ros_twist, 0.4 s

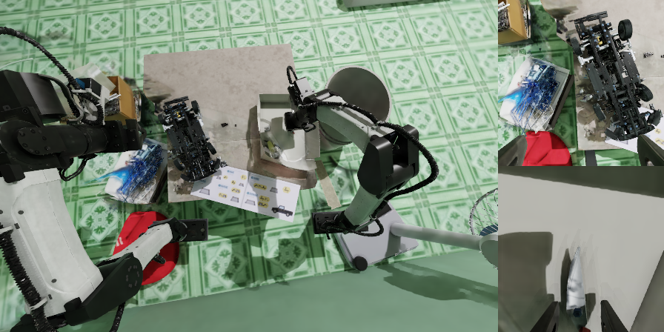R 399 -156 260, 16 4 -99, 10 -99 -3, 36. L 276 353 530, 45 -1 -89, 1 -100 1, 94. Camera 89 51 962, 20 -2 -98, -5 -100 1

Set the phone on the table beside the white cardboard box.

right_twist: {linear: {x: 0.043, y: -0.098, z: 0.158}, angular: {x: 0.04, y: -0.16, z: -0.15}}
right_gripper: {position: 0.036}
left_twist: {linear: {x: 0.000, y: 0.000, z: 0.000}, angular: {x: 0.00, y: 0.00, z: 0.00}}
left_gripper: {position: 0.094}
